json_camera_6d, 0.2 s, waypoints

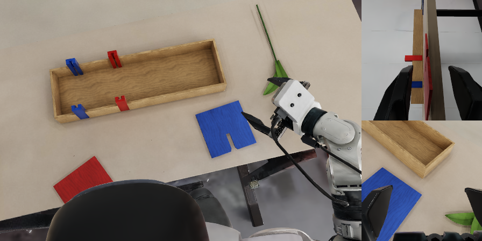R 155 -44 627, -62 -40 67, 58 -81 6, 81. L -189 206 651, 65 -73 23, -1 29 96, 37. Camera 682, 0 -29 -96
{"right": {"position": [0.155, -0.044, 0.627], "rotation": [-0.525, -0.428, -0.736, 0.581, -0.812, 0.058], "gripper": 0.081}, "left": {"position": [-0.189, 0.206, 0.651], "rotation": [0.761, 0.623, -0.182, -0.009, 0.291, 0.957], "gripper": 0.037}}

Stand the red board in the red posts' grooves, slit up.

{"right": {"position": [0.155, -0.044, 0.627], "rotation": [-0.524, -0.428, -0.736, 0.581, -0.812, 0.058], "gripper": 0.081}, "left": {"position": [-0.197, 0.186, 0.657], "rotation": [0.774, 0.609, -0.176, -0.009, 0.287, 0.958], "gripper": 0.016}}
